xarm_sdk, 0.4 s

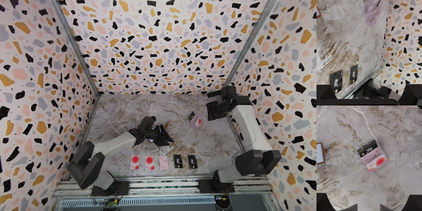R 317 -298 238, 46 16 -87, 30 -95 -1, 40. L 200 -36 162, 14 -86 -50, 10 -49 87, 40. Camera -133 61 883, 66 -4 -75, -3 -100 3
right.set_servo_cartesian([316.6, -297.6, 237.8, -179.0, -29.0, 17.0])
right.set_gripper_position(457)
left.set_servo_cartesian([200.5, -36.2, 161.9, 119.9, 1.0, 10.1])
left.set_gripper_position(458)

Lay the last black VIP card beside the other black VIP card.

right.set_servo_cartesian([316.8, -297.6, 237.8, -179.1, -29.0, 17.0])
right.set_gripper_position(459)
left.set_servo_cartesian([203.1, -38.2, 166.5, 119.3, 0.6, 9.9])
left.set_gripper_position(460)
